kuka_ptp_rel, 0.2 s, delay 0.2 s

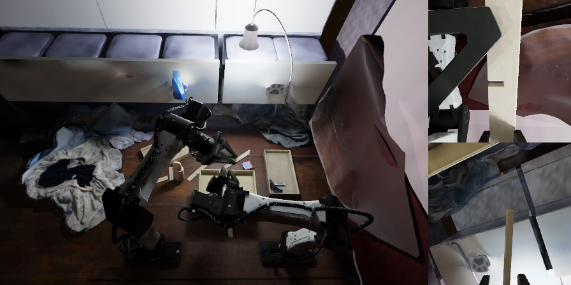R joints 77 84 68 -56 70 -88, 220 -11 252, 94 -12 -32, 23 91 33, 21. L joints -28 91 98 -73 59 -111, 223 -29 327, -22 -85 -47, 95 -29 8, 17. Camera -132 49 943, 56 -2 -83, -1 -100 2

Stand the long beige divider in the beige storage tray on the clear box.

R: PTP_REL {A1 0.05, A2 0.25, A3 0.30, A4 -0.28, A5 0.06, A6 0.06}
R: GRIP(20.0)
L: GRIP(13.4)
